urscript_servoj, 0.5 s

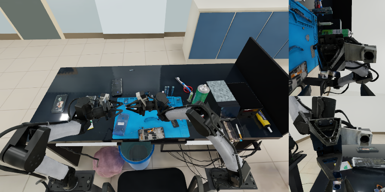R joints 44 143 93 62 -53 11, 340 119 163, -14 98 13, 99 14 -3, 13. L joints -17 89 35 43 52 -78, 324 158 181, 34 -93 -12, -1 -13 99, 59. Camera -126 17 821, 64 1 -77, -1 -100 -2
servoj([0.7754, 2.4911, 1.6164, 1.0790, -0.9252, 0.1989]) # right
rq_move(220) # right
servoj([-0.3003, 1.5547, 0.6090, 0.7432, 0.9134, -1.3587]) # left
rq_move(90) # left

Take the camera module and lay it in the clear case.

servoj([0.7761, 2.4787, 1.6167, 1.0802, -0.9254, 0.1969]) # right
rq_move(228) # right
servoj([-0.3003, 1.5547, 0.6093, 0.7416, 0.9134, -1.3587]) # left
rq_move(87) # left
